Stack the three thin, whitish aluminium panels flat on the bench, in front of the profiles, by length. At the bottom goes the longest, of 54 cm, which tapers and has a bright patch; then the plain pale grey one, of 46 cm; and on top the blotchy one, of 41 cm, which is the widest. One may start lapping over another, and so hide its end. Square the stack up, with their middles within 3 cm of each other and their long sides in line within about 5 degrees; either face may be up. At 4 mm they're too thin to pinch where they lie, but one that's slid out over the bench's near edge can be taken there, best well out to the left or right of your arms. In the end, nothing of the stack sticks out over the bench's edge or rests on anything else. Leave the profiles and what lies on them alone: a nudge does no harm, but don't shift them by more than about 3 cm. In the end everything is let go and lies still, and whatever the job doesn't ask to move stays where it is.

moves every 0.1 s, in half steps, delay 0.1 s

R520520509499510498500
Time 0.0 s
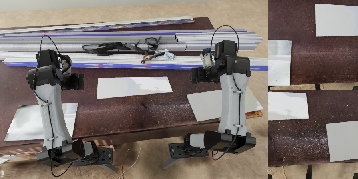C558 R579647362497588547600500505093 L429645354497587550600500507093

R541540519499522498500
R557556523496530498500
R565558520496536498500
R566560522496538498500
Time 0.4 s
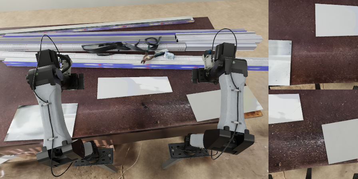C558 R586654366503588547600499495093 L429645354497587550600500507093

R565558520495538496500
R565560520493540497500
R568560521495540496500
R564558518495540496500
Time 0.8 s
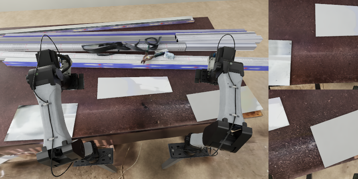C558 R596664371513589545597497477093 L429645354497587550600500507093

R565558515495540496500
R566558517495542496500
R565556515496540498500
R565558515496542498500
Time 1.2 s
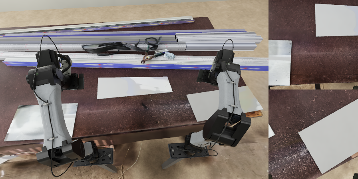C558 R605673375522589540592495461093 L429645354497587550600500507093

R567558516495544496500
R561554513495540496500
R564558514495542496500
R566556514497544495500
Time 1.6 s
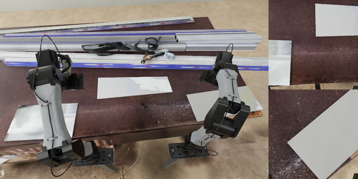C558 R614682379530589534583493445093 L429645354497587550600500507093

R562554512497542495500
R565554513497542495500
R567550516498544494500
R566544517500542493500
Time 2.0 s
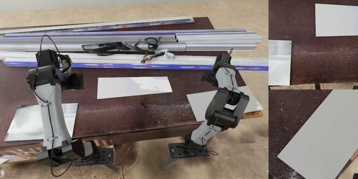C558 R622694381536590524572490431093 L429645354497587550600500507093

R570536524502542492500
R576532530505544490500
R573530529505542490500
R572536527503542491500
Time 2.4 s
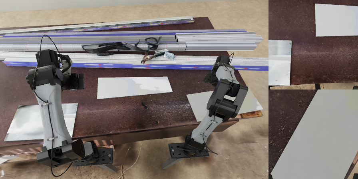C558 R631703385541590514558487419093 L429645354497587550600500507093

R574536531502542489500
R573532529504540488500
R576538525502542489500
R576538525502542489500
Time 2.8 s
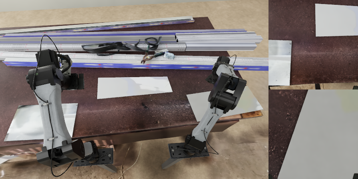C558 R640711389544589506543485411093 L429645354497587550600500507093

R575538523502542489500
R572544520502542489500
R573544522502542489500
R575546521501542490500
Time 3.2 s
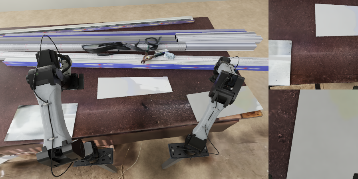C558 R650720393547588497525483405093 L429645354497587550600500507093

R567550519501536490500
R556550514502530489500
R544544510502524489500
R533538503501518490500
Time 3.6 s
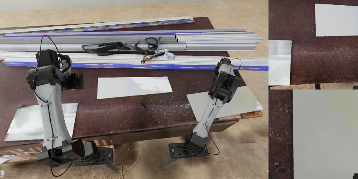C558 R657730397547588490512482402093 L429645354497587550600500507093

R523530499502514492500
R518526495500510493500
R521520499502508492500
R518516495500506493500
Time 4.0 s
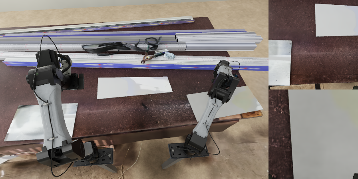C558 R658734397548587489509483402093 L429645354497587550600500507093

R517518494498506494500
R513522491497506495500
R513528491498506497500
R515526493500506496500
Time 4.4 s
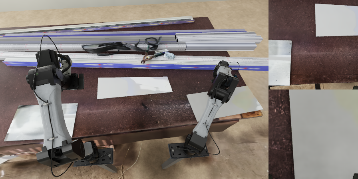C558 R658737397548587489509482402093 L429645354497587550600500507093

R515522493500506496500
R512516490498506497500
R511516488498506497500
R512514490498506497500
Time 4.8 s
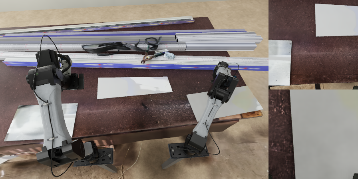C558 R658738398548587489508483402093 L429645354497587550600500507093

R512512490498506497500
R511512488498506497500
R511512488498506497500
R511510491498504497500
R507506493
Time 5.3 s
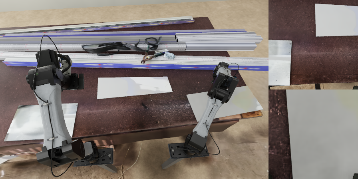C558 R660739397549586488506483402093 L429645354497587550600500507093

R503504498
hold
hold
hold
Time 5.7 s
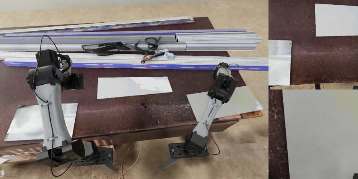C558 R660739396550586487506482402093 L429645354497587550600500507093

R497504499
R497504499
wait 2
R499504498
hold
R500502488
R503500479
R502498466
R502496456494500506500
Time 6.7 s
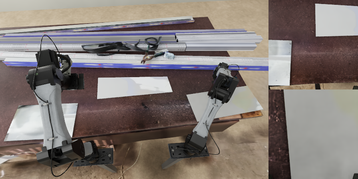C558 R661739396552585489505485401093 L429645354497587550600500507093

R504494447493500507500
R505492449494498506500
R502492451494496506500
R501490450494496506500
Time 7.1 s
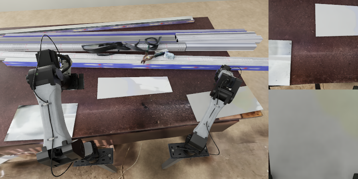C558 R663739390551585488503484401093 L429645354497587550600500507093

R500488448494496506500
R501488447494494506500
R501488447496494505500
R501488447496494505500
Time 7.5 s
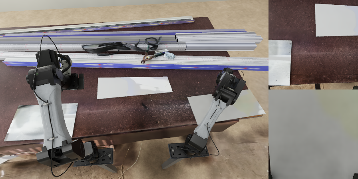C558 R664739383551585487503483401093 L429645354497587550600500507093

R498488461496496505500
R497488466496496505500
R497488469496494505500
R497488466496494505500
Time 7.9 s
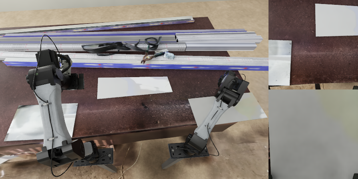C558 R664739379551585487503483401093 L429645354497587550600500507093

R498488471496494505500
R497490473496496505500
R498488475498496504500
R496490472498496504500
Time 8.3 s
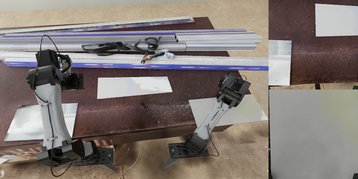C558 R665739376551585487503483402093 L429645354497587550600500507093

R497490469496496505500
R498488471496496505500
R496488479496496505500
R496490483499496506500
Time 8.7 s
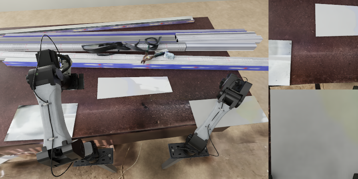C558 R665739373551585486503482402093 L429645354497587550600500507093

R494490487499496506500
R494488487498496504500
R494488487498496504500
R494488487498496504500
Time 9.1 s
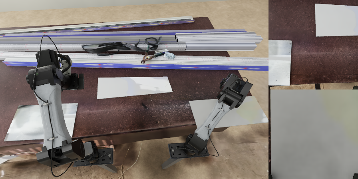C558 R665739373550585487504482402093 L429645354497587550600500507093

R496488493
R497490499
R499490503
R499490506
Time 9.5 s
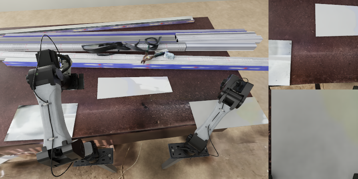C558 R665739371549586486505481402093 L429645354497587550600500507093

R500490504
R502490506
R502490506
R504490507
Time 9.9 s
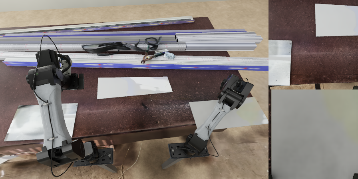C558 R664738371548586486506481402093 L429645354497587550600500507093

R504492507
R504492507
R504492507
R500488526
R497486547
R500456559504502495500
R498438563506502494500
R496428531510500501500
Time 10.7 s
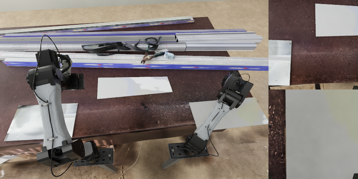C558 R663731376547587485507480402093 L429645354497587550600500507093

R502414503518500505500
R504422473530498514493
R508444445536494522493
R505484452526494522500
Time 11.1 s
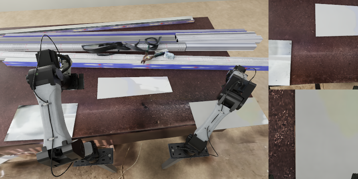C558 R663718372543590496507492401086 L429645354497587550600500507093

R495506451525488527495
R487510451531484530495
R487502468527486523500
R498490463531488523495
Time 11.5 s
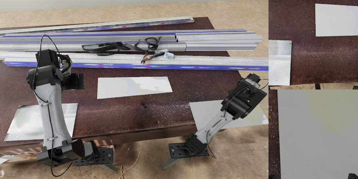C558 R663718360530595507508505400082 L429645354497587550600500507093

R496488460535484525495
R492496472528486522500
R495492463531486523495
R488492455536484527495
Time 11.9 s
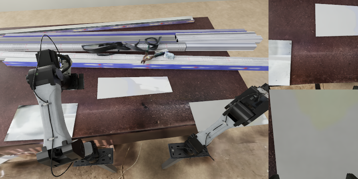C558 R664716352521596521509519402075 L429645354497587550600500507093

R486496471531484523500
R493490464533484522495
R488486460538482526495
R495486474532484517500
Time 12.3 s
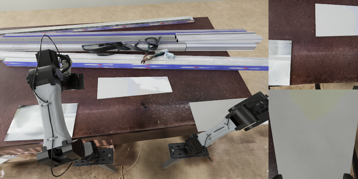C558 R661715341504594534508534406068 L429645354497587550600500507093

R512482474535486513495
R510482479535486513495
R511490476536486515500
R513504487527488509500
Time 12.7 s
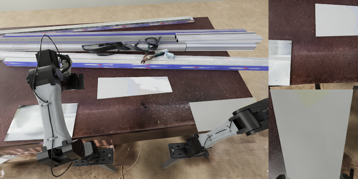C558 R661711333495588547506547412063 L429645354497587550600500507093

R512506492524488508495
R511504495522490508495
R515504490522492508500
R515508490519494507500
